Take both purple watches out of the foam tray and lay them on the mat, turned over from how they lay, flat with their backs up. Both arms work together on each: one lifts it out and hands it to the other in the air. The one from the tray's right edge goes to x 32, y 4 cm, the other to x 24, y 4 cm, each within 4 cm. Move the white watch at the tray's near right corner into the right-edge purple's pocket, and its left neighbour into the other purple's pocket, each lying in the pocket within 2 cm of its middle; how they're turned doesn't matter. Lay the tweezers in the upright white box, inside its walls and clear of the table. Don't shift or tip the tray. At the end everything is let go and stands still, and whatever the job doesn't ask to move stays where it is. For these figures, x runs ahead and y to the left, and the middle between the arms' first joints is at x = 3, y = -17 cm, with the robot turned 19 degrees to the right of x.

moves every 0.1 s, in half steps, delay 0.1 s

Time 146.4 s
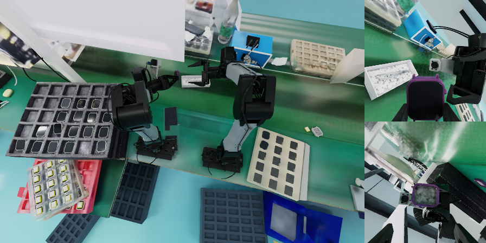C570 R510652367405529514506559420073 L495658368585517549543423453041

R505482507502506504500 L519476510513508490500
R505482506 L515472508513506492500
R505482506 L509472507513506494500
R504484504506502501500 L504474504512504497500
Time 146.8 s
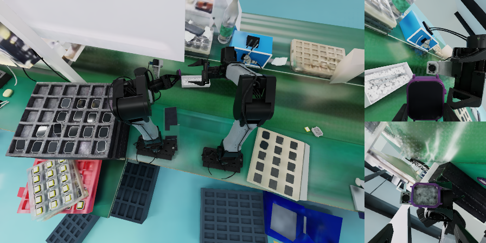C570 R510652368405528515504557418073 L497658369587512548538422451041

R504484504506502501500 L502478504510504497500
R502488502 L504482502508504499500
R502492502 L504484500508504499500
L504488500506504499500
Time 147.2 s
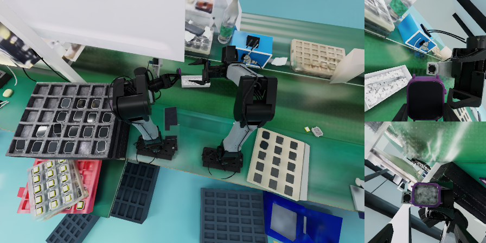C570 R511650368405527517503559419073 L497657370587510548538422449041

L502488500506504499500
L502492500
L500496502
hold
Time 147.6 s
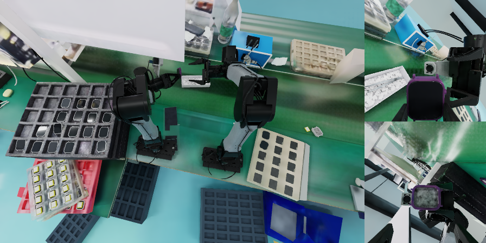C570 R511650369405527517503559419073 L498655369588509547536424447041

hold
L498498504
L498498504
L498498504
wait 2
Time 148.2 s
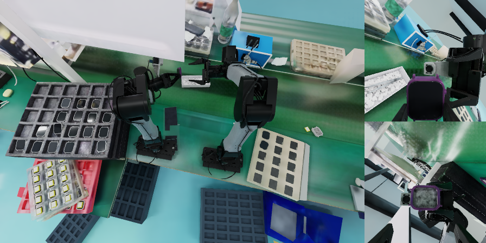C570 R511650369405527517503559419073 L498655370588509547536424446041

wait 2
R488506503
R477512507
R463518510
R455526511498500496500
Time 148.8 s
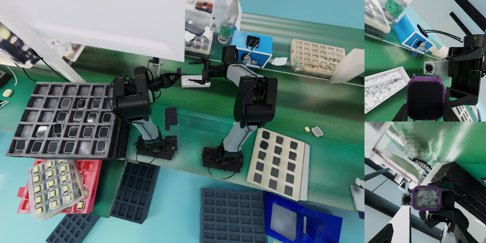C570 R510650369405526517502560420073 L498655370588509547536424446041

R455528515
R470528518497504494500
R478530519495506494500
R480530516495506494500
